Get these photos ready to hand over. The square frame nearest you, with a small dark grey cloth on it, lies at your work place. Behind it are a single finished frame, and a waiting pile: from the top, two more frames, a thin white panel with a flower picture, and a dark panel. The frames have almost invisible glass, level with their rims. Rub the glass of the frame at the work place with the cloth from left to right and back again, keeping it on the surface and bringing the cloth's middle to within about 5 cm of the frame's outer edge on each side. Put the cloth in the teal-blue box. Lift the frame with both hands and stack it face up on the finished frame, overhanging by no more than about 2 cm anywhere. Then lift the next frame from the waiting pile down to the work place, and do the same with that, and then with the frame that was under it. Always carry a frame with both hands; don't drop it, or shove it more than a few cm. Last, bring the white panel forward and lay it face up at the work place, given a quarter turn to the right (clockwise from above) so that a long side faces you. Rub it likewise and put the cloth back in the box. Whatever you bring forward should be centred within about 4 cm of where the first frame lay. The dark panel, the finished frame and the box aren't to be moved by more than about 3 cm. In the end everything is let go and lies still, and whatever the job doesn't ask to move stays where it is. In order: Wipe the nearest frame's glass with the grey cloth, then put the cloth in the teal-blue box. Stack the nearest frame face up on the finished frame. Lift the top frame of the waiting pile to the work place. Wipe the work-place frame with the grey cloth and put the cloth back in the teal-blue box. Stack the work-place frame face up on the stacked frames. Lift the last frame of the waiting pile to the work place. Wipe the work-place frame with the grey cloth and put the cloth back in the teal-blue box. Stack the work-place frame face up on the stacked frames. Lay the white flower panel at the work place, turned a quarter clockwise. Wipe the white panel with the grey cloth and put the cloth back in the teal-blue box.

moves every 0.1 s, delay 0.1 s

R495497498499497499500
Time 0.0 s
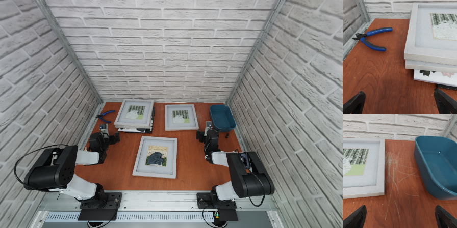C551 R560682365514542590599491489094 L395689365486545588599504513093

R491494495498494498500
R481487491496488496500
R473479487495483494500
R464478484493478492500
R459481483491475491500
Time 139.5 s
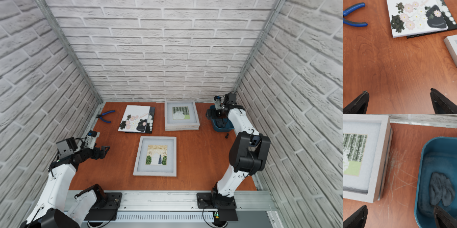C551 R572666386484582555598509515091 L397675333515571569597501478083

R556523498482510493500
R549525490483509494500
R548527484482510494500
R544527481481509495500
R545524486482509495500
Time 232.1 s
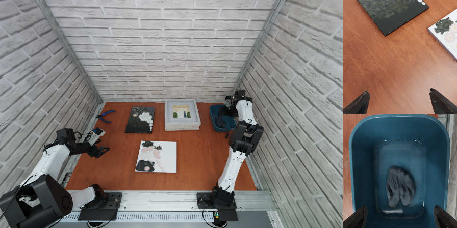C551 R600681393498594534600502499092 L400675335538578550579500439082

R505518507506504497500
R505505508507503497500
R505501509507502497500
R504502508506502497500
R503506504504502498500
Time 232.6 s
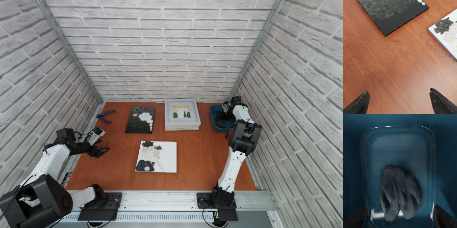C551 R600692394500594534600502496092 L400675335539578550579500439082

R502507502503502499500
R502504502503501499500
R502504502503501499500
R502505501
R501507500
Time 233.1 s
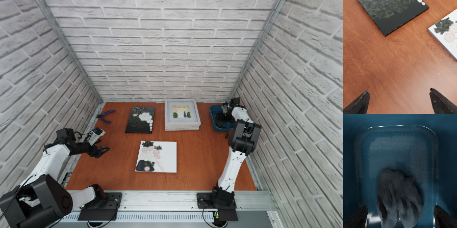C551 R601695394501593536600501496092 L400675335539578550579500439082

R501508500
R501508500
R501506500
R501506499
R500505498
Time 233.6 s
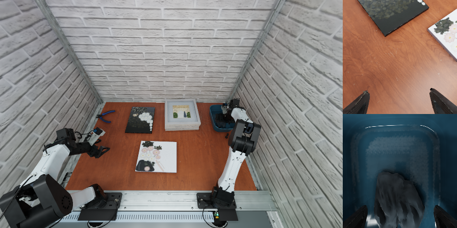C551 R601696395501592538600500496092 L400675335539578550579500439082

R500506497
R500505497499501500495
R500505497499501500495
R500504497499501500490
R500503498499501500490
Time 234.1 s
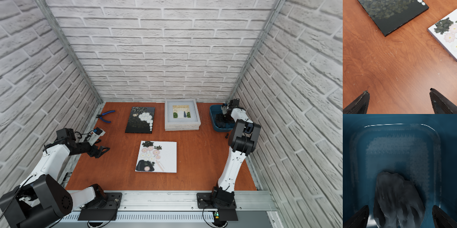C551 R601697395501593538600500496085 L400675335539578550579500439082

R501501499500501500490
R501499500500501500490
R501499500500500500490
R501499500500500500490
R501499500500500500495
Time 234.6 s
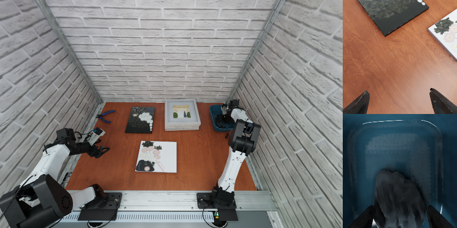C551 R601698394501593537600501495074 L400675335539578550579500439082

R501499500500500500495
R501499500500500500495
R501499500500500500505
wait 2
R500489500
R500479500
R500460499
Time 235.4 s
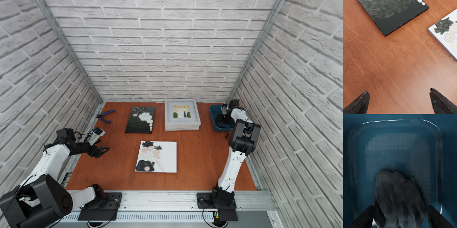C551 R601698394501593537600501495074 L400675335539578550579500439082

R501443500
R497434498
R493431494
R479446485
R466458478500501500500
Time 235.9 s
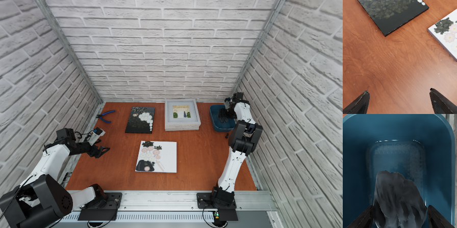C551 R601682395502593537600500495074 L400675335539578550579500439082

R466469481
R463477482
R465481484503502500500
R462484481503503499500
R471480489505503499500
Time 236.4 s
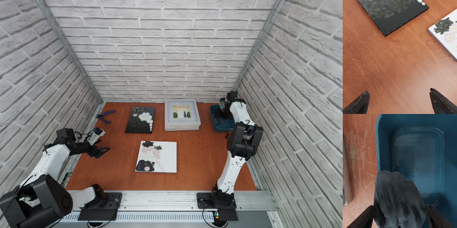C551 R587678387500595532600502495074 L400675335539578550579500439082

R471476493507503499500
R470477492508504499500
R465481486506504499500
R470481490506503499500
R470481491506503499500
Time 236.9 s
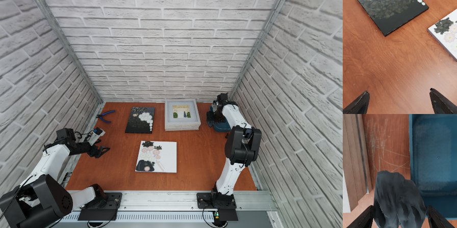C551 R572676381501595532600501494074 L400675335539578550579500439082

R470483490506505499500
R465484485505505499500
R471484489506504500500
R471483489506504500500
R472484488506505500500
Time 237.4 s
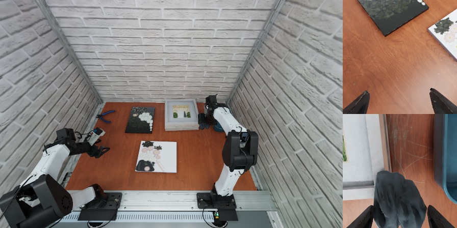C551 R558675376502595532600501493074 L400675335539578550579500439082

R466485485506505500500
R471486488506503500500
R471485488506504500500
R472486488506505500500
R467487485505505500500
